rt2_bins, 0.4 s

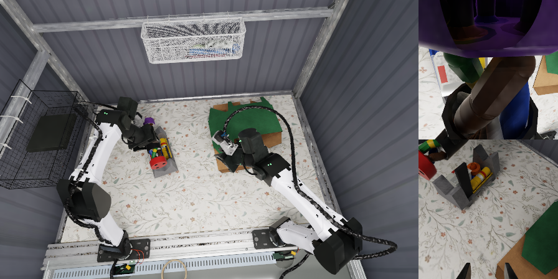R 282 -90 228, 48 63 -60, 79 -61 0, 30. L 367 173 189, 13 -36 -92, 21 -90 38, 58. Camera -87 -37 962, 51 -2 -86, -7 -100 -1

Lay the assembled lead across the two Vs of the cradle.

0 128 128 128 128 128 128 173 135 134 127 125 141 128 210
